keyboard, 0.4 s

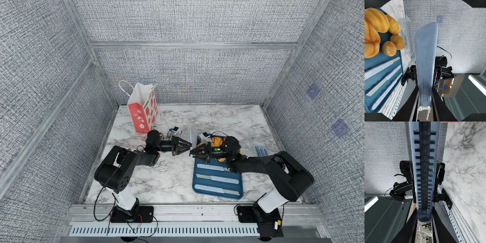R 45 685 363, -100 1 -3, 1 100 -1, 24. L 34 685 402, 100 -1 -3, -1 -100 1, 23. Camera 876, 0 77 63, 100 0 0

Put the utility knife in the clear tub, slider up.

R> d1 r1 x24 L> a1 f1 w1 z22
